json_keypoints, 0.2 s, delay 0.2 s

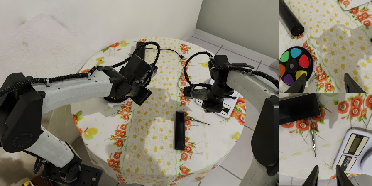R 368 -169 87, 16 0 -99, 98 -8 16, 30. L 341 113 133, 60 -10 -79, -44 -87 -23, 68. Camera -113 -15 712, 60 17 -78, 27 -96 0
{"right": {"points": [348.4, -169.9, 205.7, 343.0, -167.4, 83.3, 392.3, -171.3, 91.3]}, "left": {"points": [268.7, 124.6, 228.1, 321.3, 74.6, 122.9, 360.5, 150.9, 143.1]}}

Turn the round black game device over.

{"right": {"points": [343.0, -171.6, 197.3, 324.3, -167.3, 76.1, 375.6, -170.2, 79.0]}, "left": {"points": [268.7, 124.6, 228.1, 321.1, 74.2, 122.8, 360.7, 151.3, 143.2]}}
